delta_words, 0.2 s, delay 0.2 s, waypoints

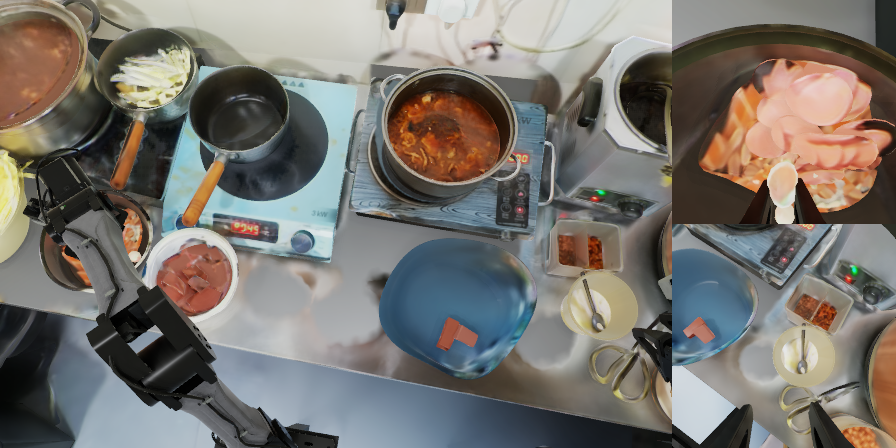R 449 765 105, -23 83 51, 91 0 41, 44. L -427 930 281, -36 93 9, 30 2 95, 17. Camera 1018, 0 95 32, 100 0 0

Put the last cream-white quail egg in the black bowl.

R away 1 tipaway 0 close 1 L left 6 down 18 away 1 cw 1 tipright 1 close 2
